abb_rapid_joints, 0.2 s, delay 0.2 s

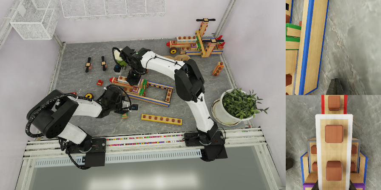R joints 45 127 109 -58 -5 -25, 331 56 83, 9 24 -97, 94 -33 0, 31. L joints -38 86 20 19 9 66, 233 83 12, 41 -54 -73, -82 13 -56, 0. Camera -163 7 844, 47 -1 -88, -6 -100 -2
T_ROB_R: MoveAbsJ [45.2,127.0,108.8,-58.1,-5.5,-24.8], vmax, fine, tool0;
T_ROB_R: g_MoveTo 31.2;
T_ROB_L: MoveAbsJ [-38.1,86.3,20.1,19.0,9.5,65.7], vmax, fine, tool0;
T_ROB_L: g_MoveTo 0.0;

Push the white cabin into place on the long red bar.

T_ROB_R: MoveAbsJ [44.3,127.2,108.8,-55.5,-3.0,-25.0], vmax, fine, tool0;
T_ROB_R: g_MoveTo 0.0;
T_ROB_L: MoveAbsJ [-38.0,85.1,18.9,18.5,8.6,64.4], vmax, fine, tool0;
